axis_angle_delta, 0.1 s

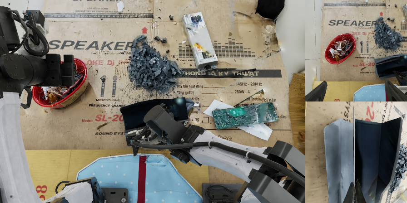R 224 41 50, 42 38 -82, 84 18 51, 2. L 279 267 335, 49 1 -87, 0 -100 -1, 92. Camera 3 2 854, 35 6 -93, 2 -100 -5

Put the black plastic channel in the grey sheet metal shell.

right position: -0.2 -0.9 -2.3; rotation: -0.98 0.11 -0.16 3.2; gripper: 0.0
left position: 0.0 0.0 0.0
